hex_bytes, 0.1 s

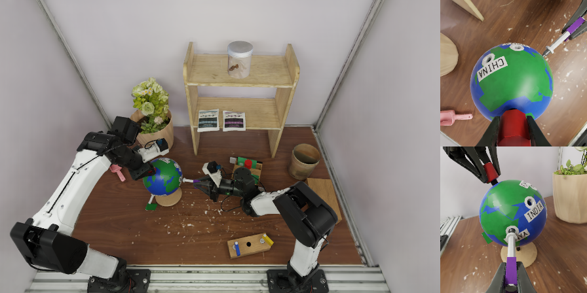R -89 731 424, -97 12 22, 24 18 95, 9. L -247 647 432, 27 92 28, 54 10 -84, 30. Camera 883, 0 77 64, 100 0 0

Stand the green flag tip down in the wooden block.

8017F98177EA82A80BFFF7B285A83F78B79E7FDDB2
